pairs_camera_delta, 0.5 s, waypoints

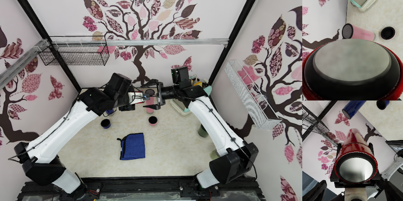R -30 -21 579, -94 11 31, 13 99 3, 91. L -98 -13 630, 25 -8 96, 11 99 6, 65. Camera 798, 0 -64 -77

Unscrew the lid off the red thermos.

R: position x=-20 y=+4 z=+34 rotation rx=-1.9 ry=+2.1 rz=+0.9 grip=+1 | L: position x=-4 y=-4 z=-4 rotation rx=+0.8 ry=-0.2 rz=-0.6 grip=-41
